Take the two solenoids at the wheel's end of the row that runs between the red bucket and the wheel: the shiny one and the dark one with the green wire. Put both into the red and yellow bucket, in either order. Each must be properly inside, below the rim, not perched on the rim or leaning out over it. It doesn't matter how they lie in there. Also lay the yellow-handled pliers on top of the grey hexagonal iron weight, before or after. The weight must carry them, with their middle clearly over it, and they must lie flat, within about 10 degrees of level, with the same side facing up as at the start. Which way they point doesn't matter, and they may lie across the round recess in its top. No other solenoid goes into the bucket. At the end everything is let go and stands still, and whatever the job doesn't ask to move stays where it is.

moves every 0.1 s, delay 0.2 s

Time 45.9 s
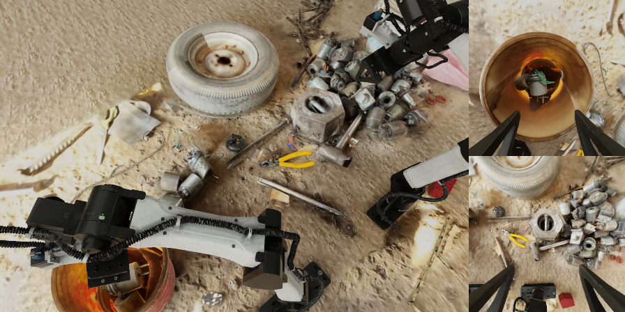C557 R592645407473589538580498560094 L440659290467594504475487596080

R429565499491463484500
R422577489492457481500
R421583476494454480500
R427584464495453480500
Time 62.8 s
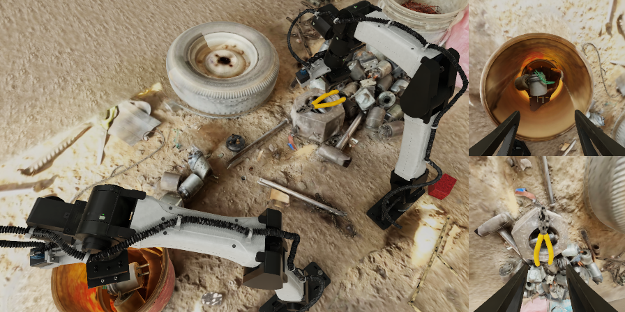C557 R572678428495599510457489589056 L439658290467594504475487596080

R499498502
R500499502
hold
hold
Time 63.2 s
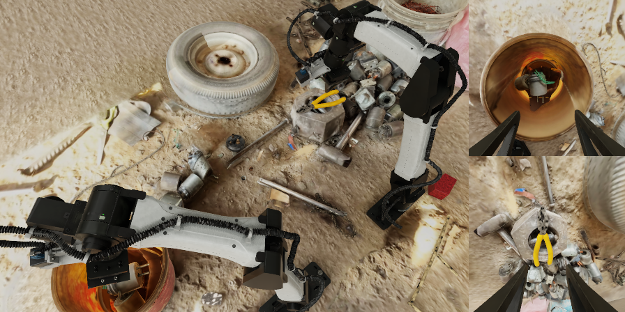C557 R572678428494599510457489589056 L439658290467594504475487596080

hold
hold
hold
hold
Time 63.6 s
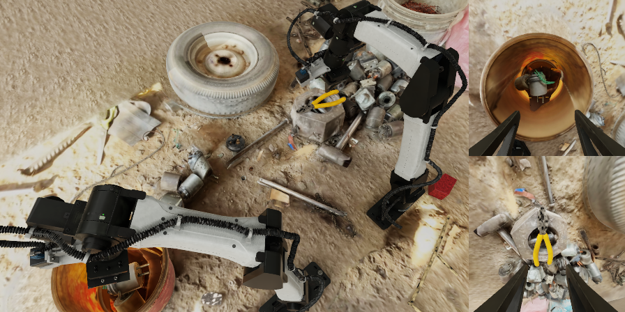C557 R572678428494599510457489589056 L439658290467594504475487596080

hold
hold
hold
hold
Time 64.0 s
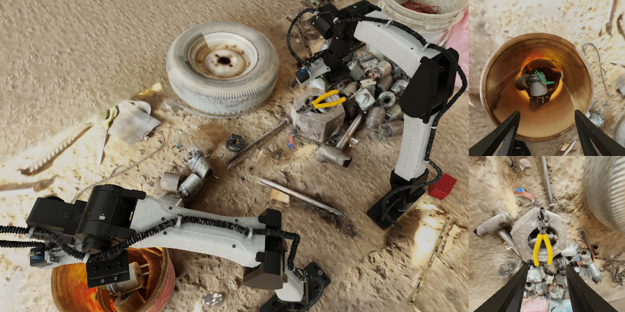C557 R572678428494599510457488589056 L439658290467594504475487596080

hold
hold
hold
hold
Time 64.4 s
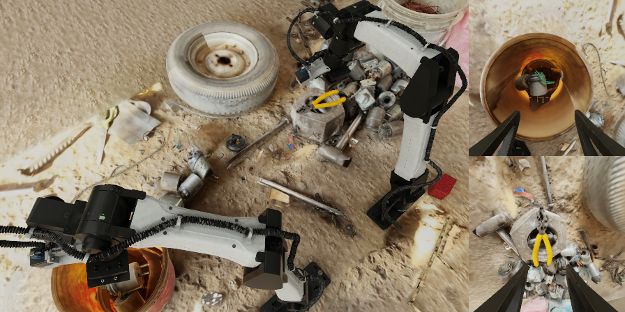C557 R572678428494599510457488589056 L439658290467594504475487596080

done
